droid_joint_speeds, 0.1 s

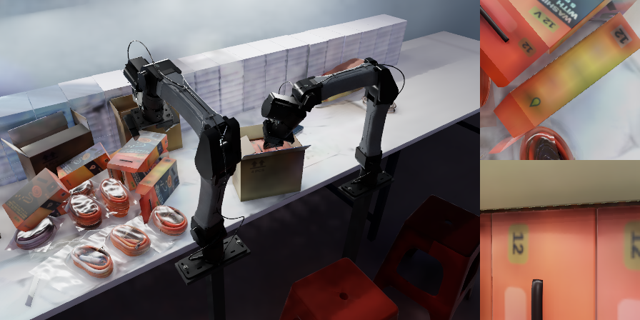R joints 73 92 82 -57 24 90, 173 16 186, 49 23 -84, -27 -88 -40, 0. L joints 12 77 99 -85 6 10, 271 362 303, 46 0 -89, 1 -100 0, 92. Camera -685 662 884, 69 -44 -58, -54 -84 0

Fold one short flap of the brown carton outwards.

[0.00, -0.03, -0.04, 0.04, -0.01, -0.05, 1.00, 0.00, 0.00, 0.00, 0.00, 0.00, 0.00, 0.00]
